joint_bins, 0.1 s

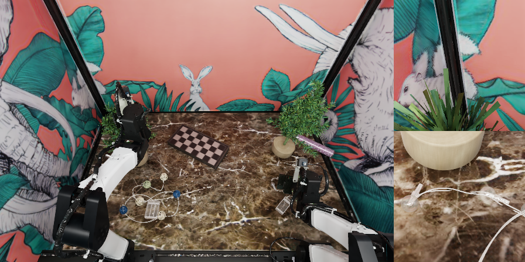R joints -1 65 14 19 12 2, 302 -340 73, 80 -23 -56, -21 -97 10, 93. L joints -14 87 63 25 -47 7, 460 340 343, 81 59 0, 58 -80 -13, 12. Camera -116 55 880, 64 0 -77, 0 -100 0

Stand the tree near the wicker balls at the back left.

128 128 128 128 128 128 255 128 128 128 128 128 128 0
